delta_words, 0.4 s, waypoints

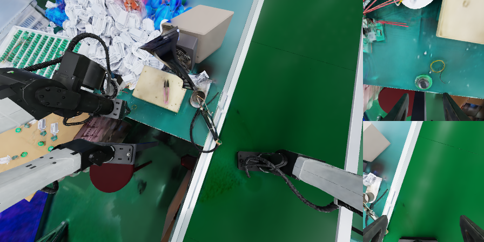R 363 136 184, 0 90 44, 100 3 -5, 94. L -252 399 114, 3 99 13, 98 0 -22, 45. Camera 442, -2 99 17, 100 2 0

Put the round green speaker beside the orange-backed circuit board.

R right 0 L down 31 away 2 tipnear 1 open 1
